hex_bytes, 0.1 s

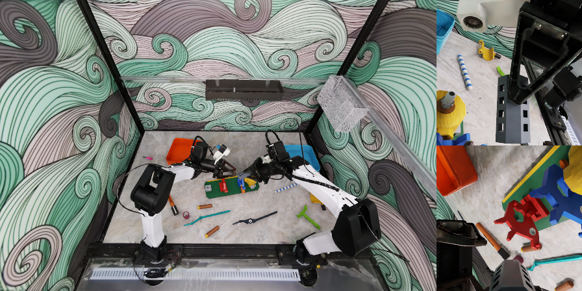R 137 706 430, -67 70 23, 55 68 -48, 29. L 76 713 445, 97 13 -20, -11 -53 -84, 49. Camera 887, 0 76 65, 100 -1 0

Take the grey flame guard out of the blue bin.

800800800800800800FFF7FD8038598008008007AF
